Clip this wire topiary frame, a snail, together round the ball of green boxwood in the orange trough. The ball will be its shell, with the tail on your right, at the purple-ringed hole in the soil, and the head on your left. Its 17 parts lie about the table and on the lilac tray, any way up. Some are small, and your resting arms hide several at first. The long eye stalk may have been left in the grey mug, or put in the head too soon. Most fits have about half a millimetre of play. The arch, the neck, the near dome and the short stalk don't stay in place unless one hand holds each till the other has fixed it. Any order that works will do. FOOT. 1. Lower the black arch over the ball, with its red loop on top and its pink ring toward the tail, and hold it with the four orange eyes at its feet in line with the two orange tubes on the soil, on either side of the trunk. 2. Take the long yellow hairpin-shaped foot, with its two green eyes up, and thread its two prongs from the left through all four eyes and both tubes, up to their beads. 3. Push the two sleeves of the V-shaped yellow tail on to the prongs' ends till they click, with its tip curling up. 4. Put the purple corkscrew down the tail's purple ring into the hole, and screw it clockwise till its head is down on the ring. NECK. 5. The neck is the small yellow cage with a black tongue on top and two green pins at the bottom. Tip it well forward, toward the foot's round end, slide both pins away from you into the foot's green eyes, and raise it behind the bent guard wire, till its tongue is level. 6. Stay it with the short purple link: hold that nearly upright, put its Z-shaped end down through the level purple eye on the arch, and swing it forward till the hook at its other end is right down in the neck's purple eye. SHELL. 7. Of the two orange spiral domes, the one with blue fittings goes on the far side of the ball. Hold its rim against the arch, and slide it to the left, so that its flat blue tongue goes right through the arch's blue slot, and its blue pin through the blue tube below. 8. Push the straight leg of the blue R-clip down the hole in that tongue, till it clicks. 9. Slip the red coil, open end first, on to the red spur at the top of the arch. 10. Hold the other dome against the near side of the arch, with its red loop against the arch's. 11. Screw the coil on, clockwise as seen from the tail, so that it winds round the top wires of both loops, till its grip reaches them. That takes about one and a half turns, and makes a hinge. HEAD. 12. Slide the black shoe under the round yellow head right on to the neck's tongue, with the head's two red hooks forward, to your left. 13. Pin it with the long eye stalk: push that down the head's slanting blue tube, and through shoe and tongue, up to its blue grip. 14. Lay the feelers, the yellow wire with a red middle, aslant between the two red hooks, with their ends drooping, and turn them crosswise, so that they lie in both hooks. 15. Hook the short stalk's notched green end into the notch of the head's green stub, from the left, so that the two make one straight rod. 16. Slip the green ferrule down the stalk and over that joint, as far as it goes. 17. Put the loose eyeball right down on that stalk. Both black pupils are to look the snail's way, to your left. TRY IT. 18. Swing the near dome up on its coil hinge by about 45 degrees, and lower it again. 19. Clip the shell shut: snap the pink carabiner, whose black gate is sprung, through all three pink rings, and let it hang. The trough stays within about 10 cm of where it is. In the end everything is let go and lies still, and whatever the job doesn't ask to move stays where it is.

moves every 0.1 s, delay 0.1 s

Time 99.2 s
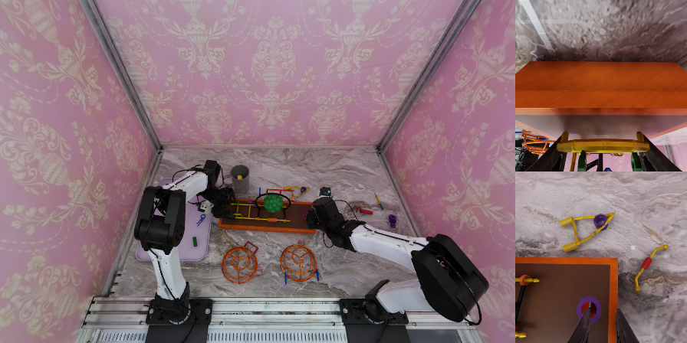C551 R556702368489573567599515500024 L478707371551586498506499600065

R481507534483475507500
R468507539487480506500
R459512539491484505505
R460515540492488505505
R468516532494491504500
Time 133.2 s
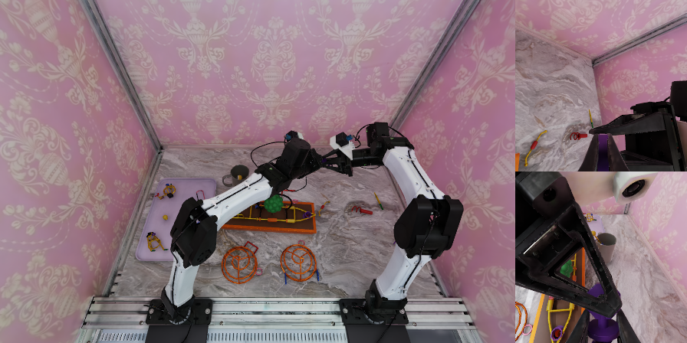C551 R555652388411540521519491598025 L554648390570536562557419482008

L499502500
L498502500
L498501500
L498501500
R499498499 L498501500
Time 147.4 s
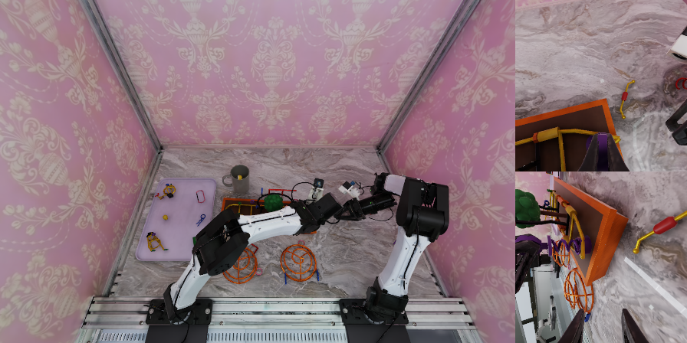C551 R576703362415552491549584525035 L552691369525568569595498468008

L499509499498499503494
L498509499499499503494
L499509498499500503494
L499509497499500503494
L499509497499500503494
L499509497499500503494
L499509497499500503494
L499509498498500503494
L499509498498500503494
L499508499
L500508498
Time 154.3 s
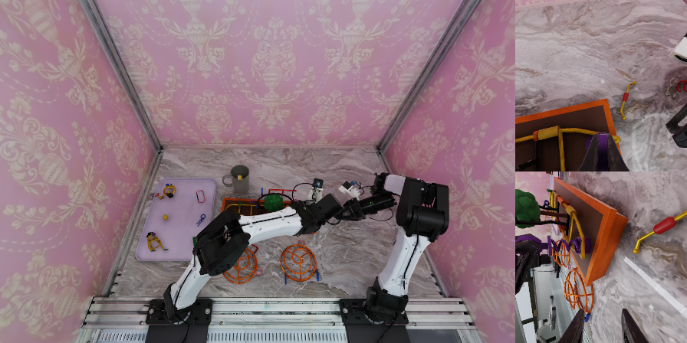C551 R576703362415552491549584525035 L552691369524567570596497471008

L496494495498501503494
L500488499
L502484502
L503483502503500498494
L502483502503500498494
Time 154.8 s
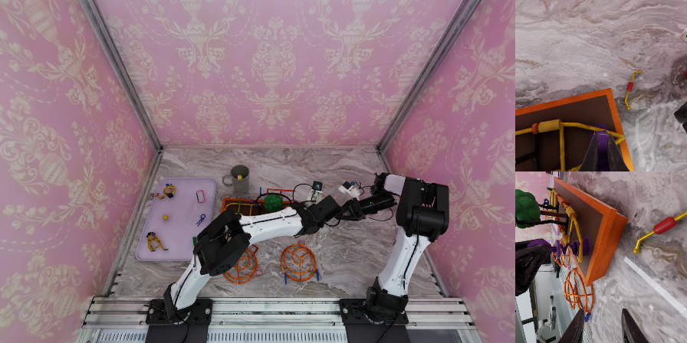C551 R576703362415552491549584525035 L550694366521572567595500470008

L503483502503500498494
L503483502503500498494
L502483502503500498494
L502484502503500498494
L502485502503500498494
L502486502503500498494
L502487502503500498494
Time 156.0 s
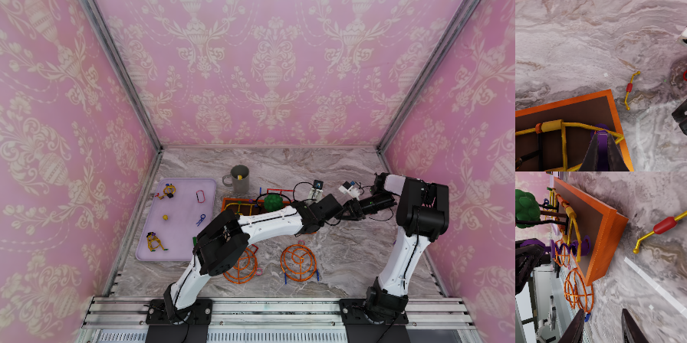C551 R576703362415552491549584525035 L550692366521572567595501469008

L502495502
L502498502
L502499502
L502499502
L502499502
L502499502
L502499502
L502499501
hold
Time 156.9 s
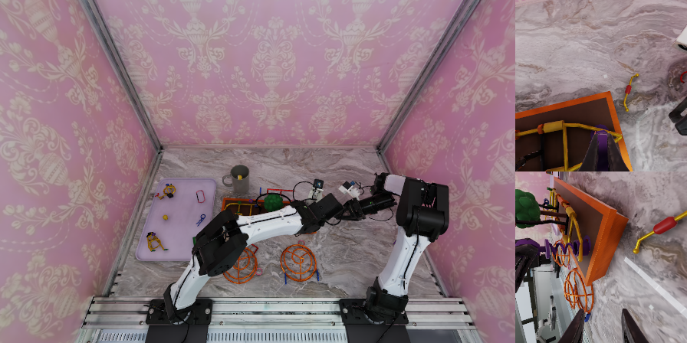C551 R576703362415552491549584525035 L550690367521571567595501469008

hold
hold
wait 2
L499503500
L499506500
L499508500
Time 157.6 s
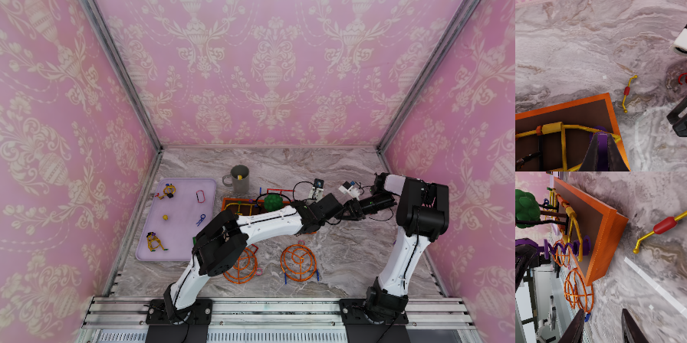C551 R576703362415552491549584525035 L551690367522570568595500469008

L499511500
L497515499
L496518498
L496518498
L496515498
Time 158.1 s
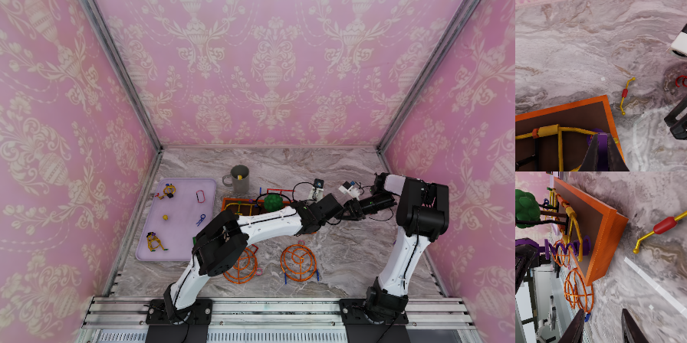C551 R576703362415552491549584525035 L551690367524569569595498469008

L496514499
L496514498498500503494
L496514498498500503494
L496514498498500503494
L496513498498500503494
L496513498498500503494
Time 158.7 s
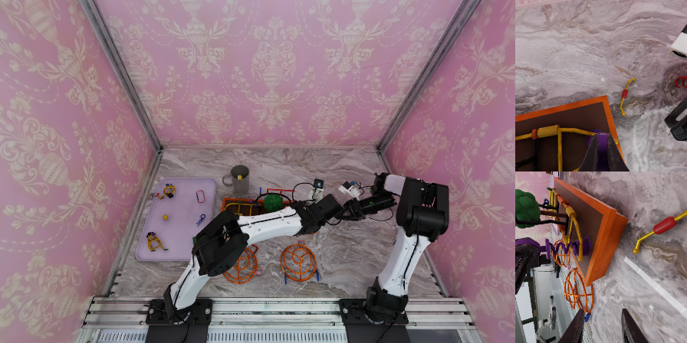C551 R576703362415552491549584525035 L551690367524568569595498469008

L497513497498500503494
L497513497498500503494
L497512497497500503494
L497512497497500503494
L497512496497501503494
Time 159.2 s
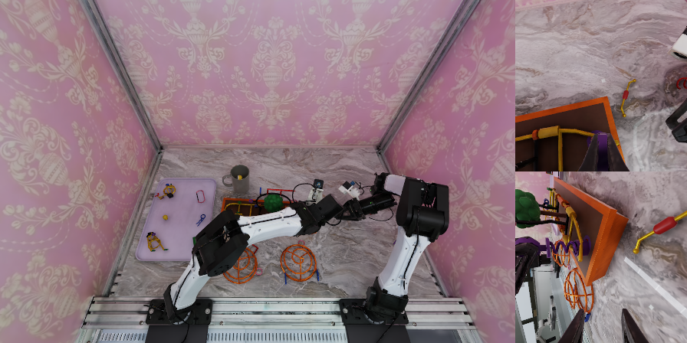C551 R576703362415552491549584525035 L551690368523568570595498470008

L497512496497501503494
L497512497497501503494
L497512497497501503494
L497511496497501503494
L497511496497501503494
L497511496497501503494
L497511497497501503494
L497508496498501502494
L496505496
L496502496
L497498496
L497498496
L497498496
L496498497
L496498497
L496498497
L497498497
L498498498
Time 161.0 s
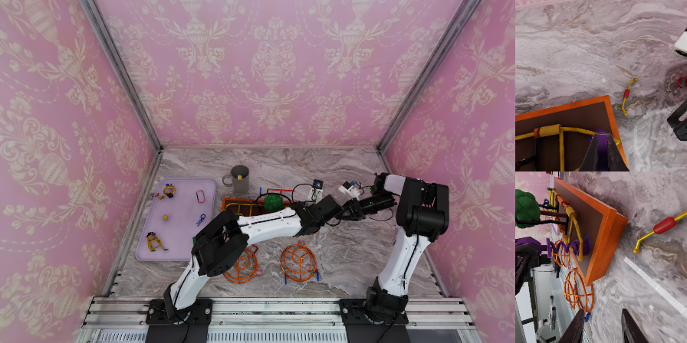C551 R576703362415552491549584525035 L550691367522569569595499470008

L503492501501500497494
L503492502502500497494
L503492502502500497494
L503492502502499497494
L503492502502500497494
L503492502502500497494
L501495502501499498494
L500499501
L500502501500500500494
L500504501
L500504502
L500504503
L500504503500499500494
L500504504
L500504505
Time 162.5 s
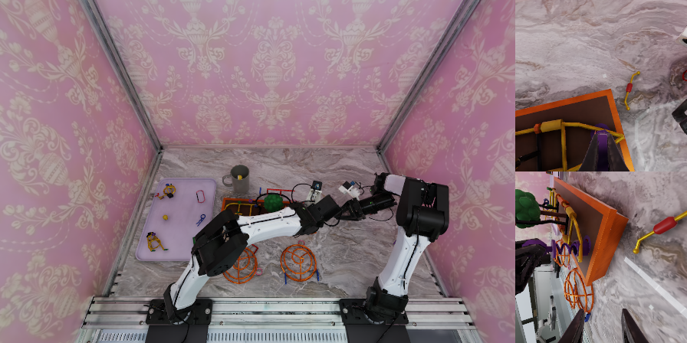C551 R576703362415552491549584525035 L550692366522571567595500469008

L500504506501499499494
L500505507
L500505508
L500504508
L501504507
L501504507
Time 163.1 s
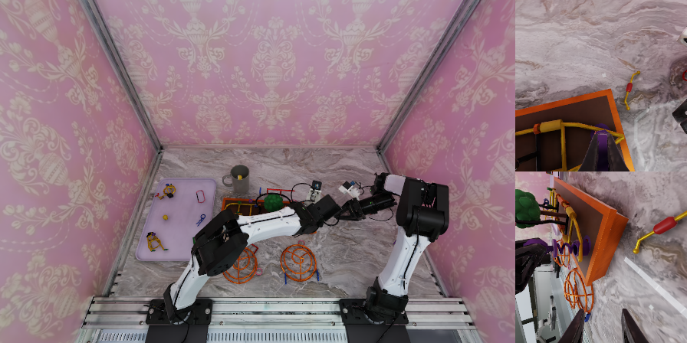C551 R576703362415552491549584525035 L550693366522571567595499469008

L501504507
L501503507
L501503506
L502503504
L502503502
L502500502
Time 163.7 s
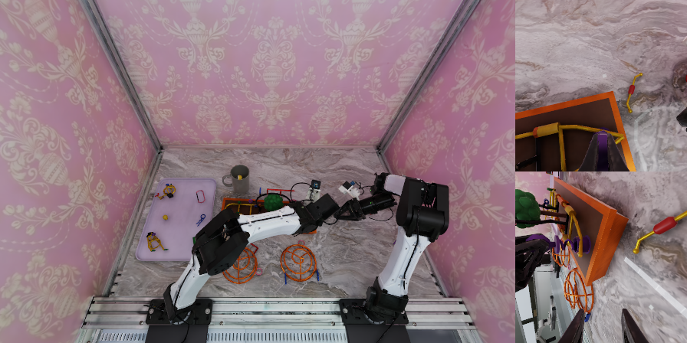C551 R576703362415552491549584525035 L549693368522571567595499470008

L501498501
L501497501
L501497501
L500497501
L500498500
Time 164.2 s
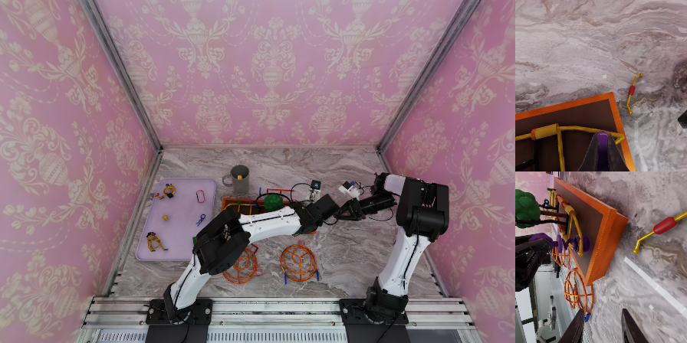C551 R576703362415552491549584525035 L550694368522570567595499470008

L500498500
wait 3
L502498499
L503498498
L503498498500500499494
L503498499
L503500499
L503502499
L503504499
L503506499499500500494
L503509498
L503510498
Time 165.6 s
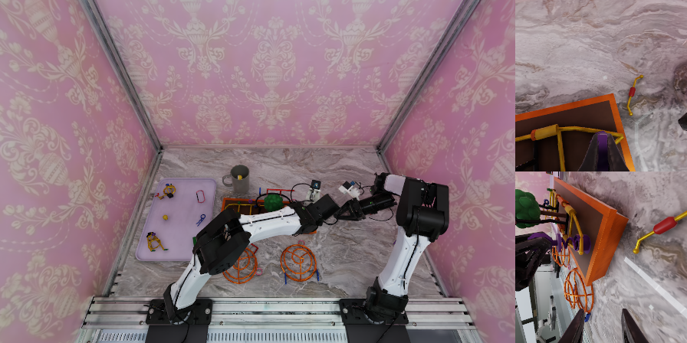C551 R576703362415552491549584525035 L550694369522570568595499470008

L503507498
L502505498
L502504498
L502504498
L502504498
L502504498
L502504498
L502504498
L501503498
L501503498
L501503498
L501503498
L501503498
L501503498
L501503498
L501503498
L501503498
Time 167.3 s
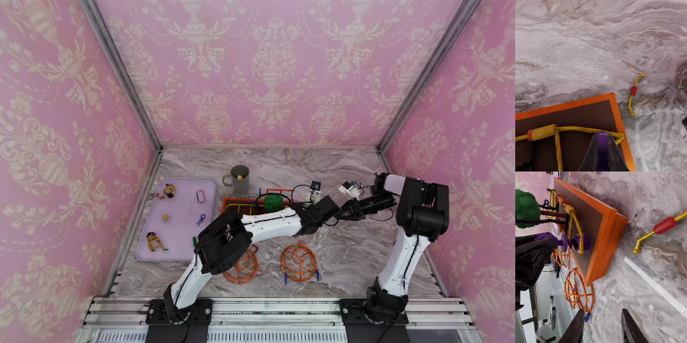C551 R576703362415552491549584525035 L550696369521570568596500471008

L501503498
L501502499
L501502499
L501502499
L501502499
L501502499
L501502499
L501502499499501501515
L501502499499501501515
R490494507498498491500 L497492492500500501512
R479487514497496482500 L491474487503499500500
R466473525500498472500 L486457481503498499500
R460460532503503466500 L482444477504499498500
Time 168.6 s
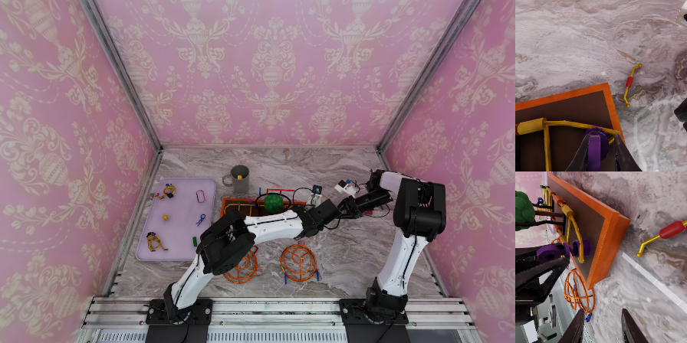C551 R571701364420559487555580525035 L551700365522573565595499468021

R462457530504513465500 L477419483504500492500
R466460527503522465500 L471403490504501486500
R476480514497529464500 L465396490504503483506
R484495505492533462500 L461398489503504482506
R494506499491536461500 L457407484503506484505
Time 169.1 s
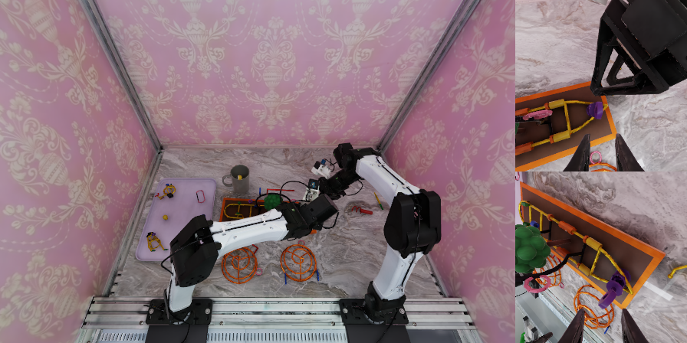C551 R552686370450586494584550522035 L545675356535569563592486464025

R501509496493538460500 L455415479503508485500
R505507497498536464500 L447428480504508488500
R508506499502533467500 L440436484504506489500
R510506504503525476500 L433466508503499498500
R511505509504517484500 L432493528501492506500
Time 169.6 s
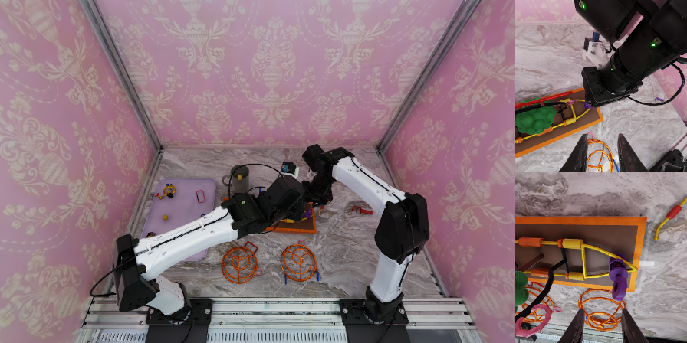C551 R547686365487599498599513489035 L528647349554560559584467457029

R510504511503511491500 L430518540498488512500
R508504511503507494500 L430529540496487515500
R506503511503505496500 L427528534495487515500
R505503511503503496500 L427524530495487514500
R503503509502502497500 L424524524494486514505
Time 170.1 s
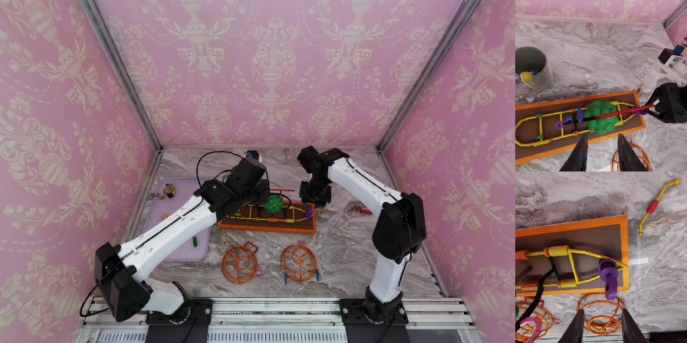C551 R549687365496600499598504480035 L502656366535570562594474476029

R502502507 L422525519493486514500
R501500504 L420526512491486513500
R500499503 L418526507490486512500
R499499502 L418525500489486511500
R498499501 L419525494488487510500
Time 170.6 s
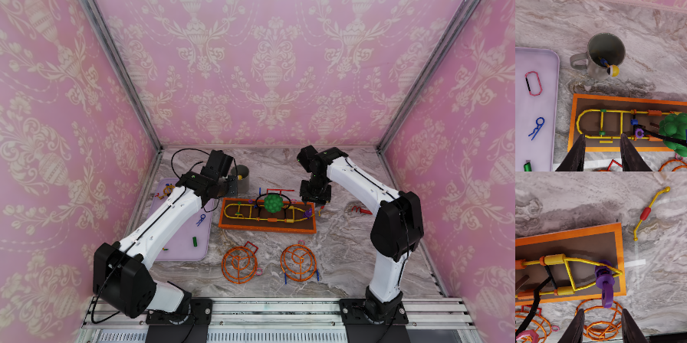C551 R550687367499600501598501478035 L472669374512582557599485502033

L420524486488487509500
L421524480487487508500
L424524471486487506500
L426522466485486505500
L430522458484486503505
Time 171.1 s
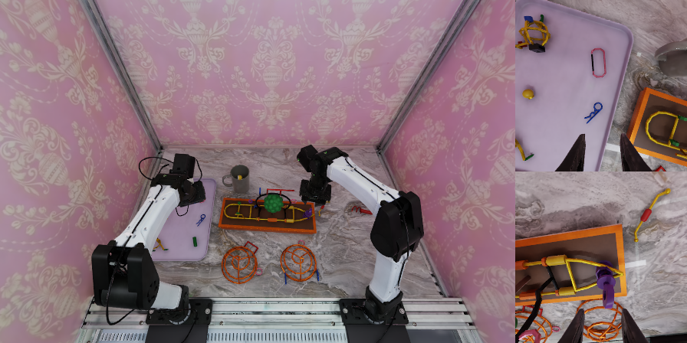C551 R549687367498600501598502478035 L440682370495591540596493527033

L434522453484486501505
L439522445483485499500
L444522439483485497500
L454519435484485495500
L462518433484486493500
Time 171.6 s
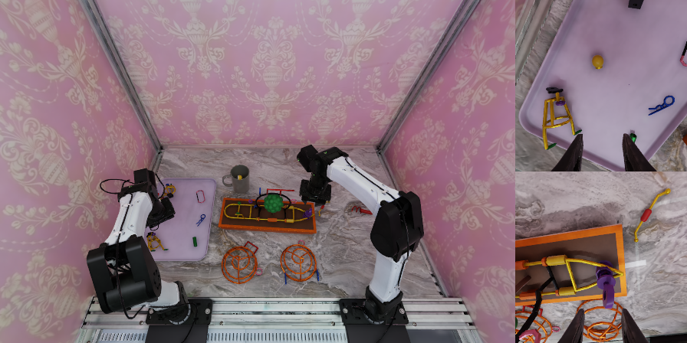C551 R549687367498600501598502478035 L414694353492598519584497554037

L475512443487489493500
L484507453490492494500
L494501469493498496500
L499498481496501499500
L501495488497503500500
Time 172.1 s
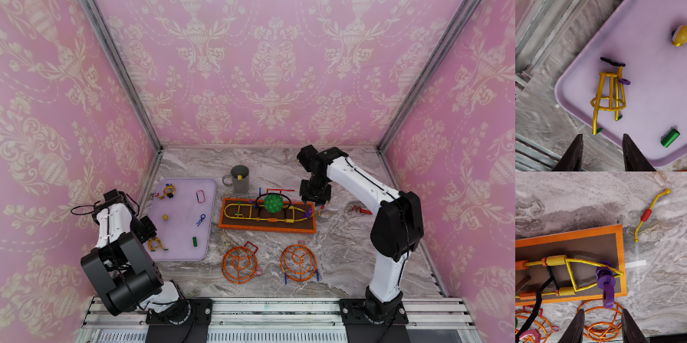C551 R549687367498600501598502478035 L404700337498600506573497568037

L501495489497502501500
L500494490498502501500
L500494490498502501500
L499494491
L499494493
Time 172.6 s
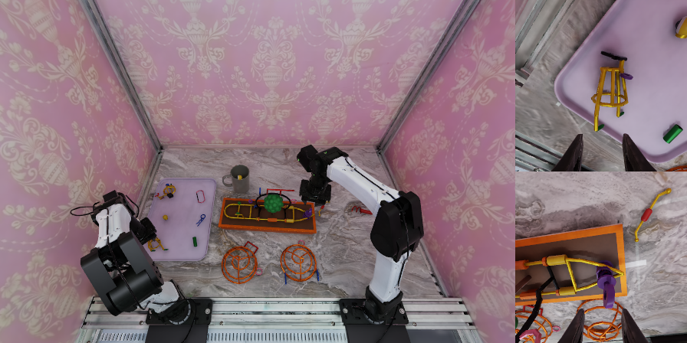C551 R549687367498600501598502478035 L404700335500600505574497567037

L499495496
L498497498
L498499499
L498500500
hold
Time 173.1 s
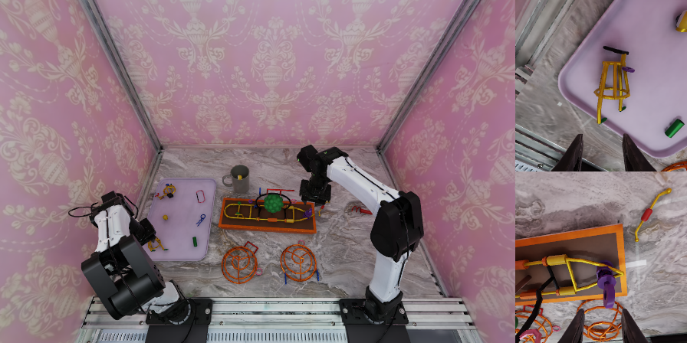C551 R549687367498600501598502478035 L404699334500600504575497566037

hold
hold
R501503499503503502500
R501506498505505503500
R502510494509508505500
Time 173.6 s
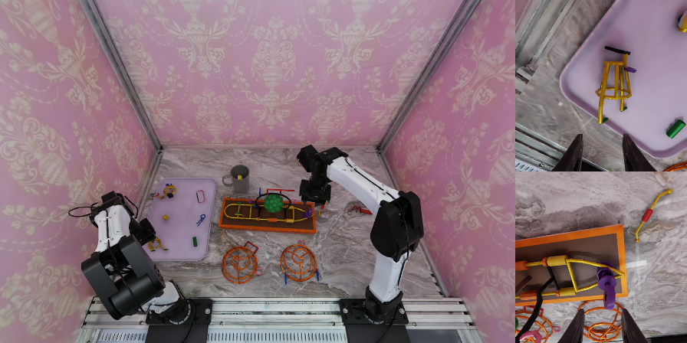C551 R549687367498600501597502478034 L404699334499600504575498566037

R502506493513511507500
R501502497515511508500
R498500504514509508500
R496501508512506506500
R496503508508504504495
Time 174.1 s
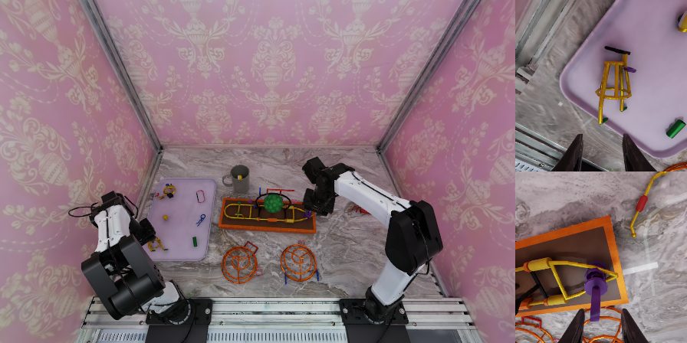C551 R552694362494599508594508468034 L404699334499600504575498566037

R496502506506502503495
R497501505505501502500
R498504503504501501500
R499506501503501501500
R499505500
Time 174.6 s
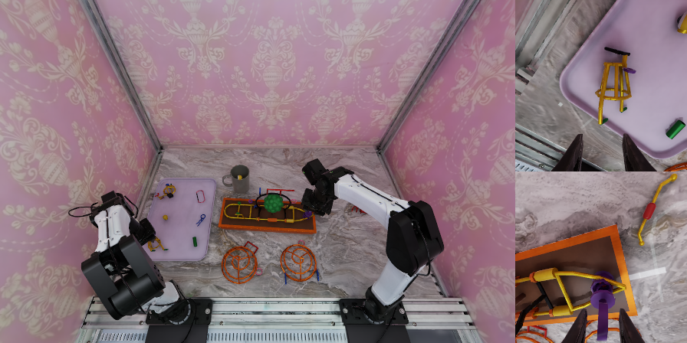C551 R551696365492599514593513466030 L404699334499600504575498566037

R500503500
hold
hold
R501501498
R501501497
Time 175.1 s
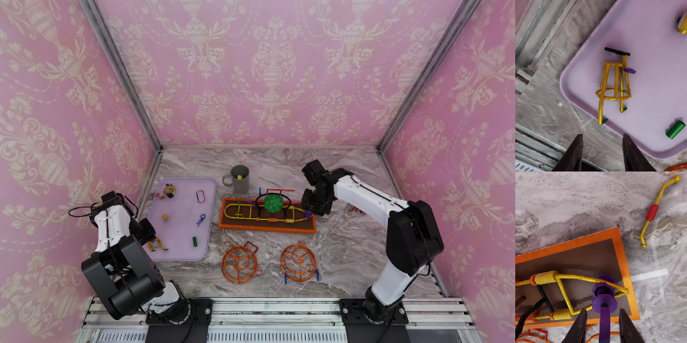C551 R550697365491598515593514465030 L404699334499600504575498566037

R501500498
R500497499
R500495501
R500495501
R501496501
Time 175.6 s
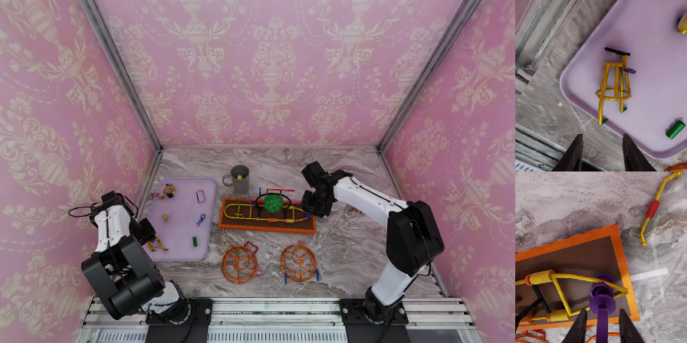C551 R550698365491598515593514465030 L404699334499600504575498566037

R501498500
hold
R501501500500500499470
R501501500500500499470
R500501500500500499489
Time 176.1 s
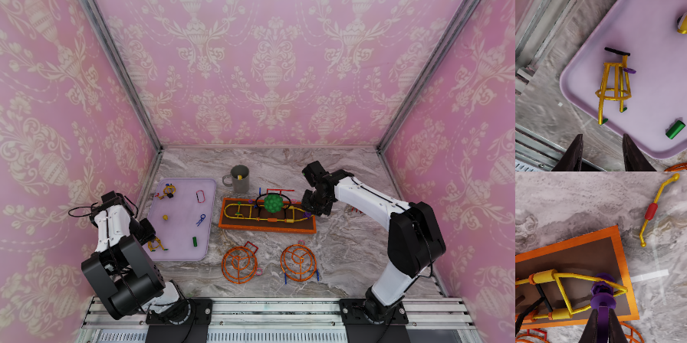C551 R550697365491598516593514465009 L404699334499600504575498566037

R500500500500500500493
R500500500499500500493
R500501500499500500493
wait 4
R501501501495504498493
R502501502490508496493
R501501504485519495493
